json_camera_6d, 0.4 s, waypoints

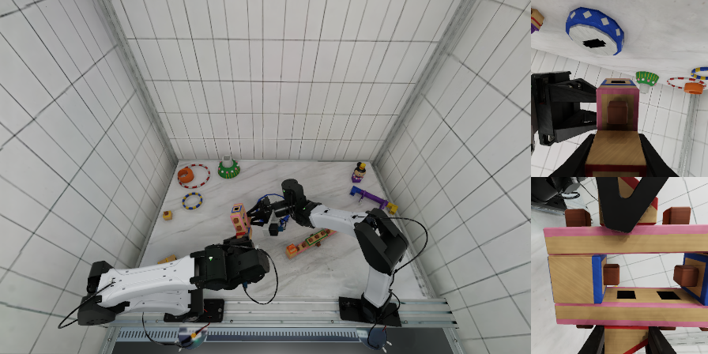R -59 149 769, -96 28 -4, -24 -86 -45, 31. L -76 197 698, 8 -27 96, -97 20 14, 31. Camera 893, 0 -65 -76
{"right": {"position": [-0.059, 0.149, 0.769], "rotation": [0.162, 0.424, -0.891, -0.236, -0.860, -0.452], "gripper": 0.031}, "left": {"position": [-0.076, 0.197, 0.698], "rotation": [0.232, 0.941, 0.246, -0.969, 0.203, 0.139], "gripper": 0.031}}

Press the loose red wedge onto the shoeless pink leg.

{"right": {"position": [-0.046, 0.142, 0.777], "rotation": [0.127, 0.454, -0.882, -0.228, -0.852, -0.472], "gripper": 0.055}, "left": {"position": [-0.075, 0.196, 0.698], "rotation": [0.243, 0.940, 0.240, -0.965, 0.210, 0.155], "gripper": 0.000}}
